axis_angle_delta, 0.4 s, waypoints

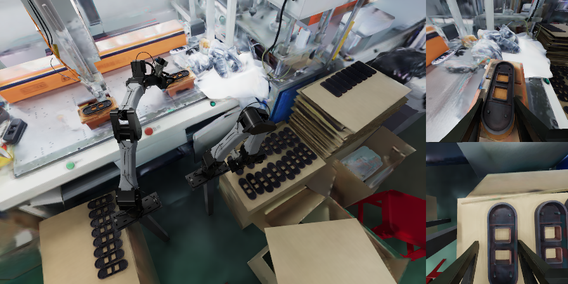R 33 -372 78, 39 3 -92, -2 -100 -4, 63. L 518 -244 419, 18 -91 -37, -98 -20 1, 50. Camera -392 20 1184, 47 -28 -84, -51 -86 0

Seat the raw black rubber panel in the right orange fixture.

right position: -0.3 -0.7 -0.1; rotation: -0.78 0.33 0.53 1.5; gripper: 4.8
left position: 0.1 0.1 1.7; rotation: -0.14 -0.53 0.84 0.7; gripper: 4.4
